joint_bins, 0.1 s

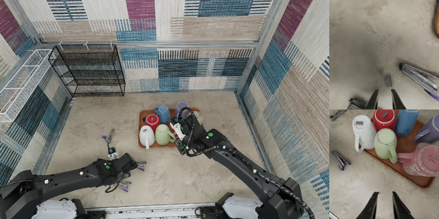R joints 34 70 59 -45 1 0, 267 -130 176, 47 30 -83, 55 -83 1, 24. L joints -53 76 35 -34 -23 -68, 197 153 37, 44 5 -89, 29 -95 9, 21. Camera -123 -58 883, 64 -1 -77, -3 -100 -2

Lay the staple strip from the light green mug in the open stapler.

128 128 128 128 128 128 66 128 128 128 128 128 128 61
